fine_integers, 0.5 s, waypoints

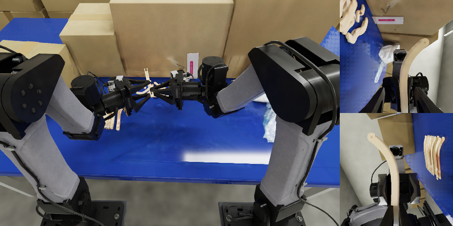R 328 59 142, 8 99 -8, -22 -6 -97, 8. L 345 85 132, 53 -84 -7, 19 4 98, 45. Camera -75 3 562, 60 1 -80, 1 -100 -1
32767,5930,14167,-16326,2424,973,842,34476,8470,13179,15341,5961,2931,4495

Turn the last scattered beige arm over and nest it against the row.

32767,5929,14182,-16361,2490,978,0,35719,8757,13423,15177,6246,3326,4586
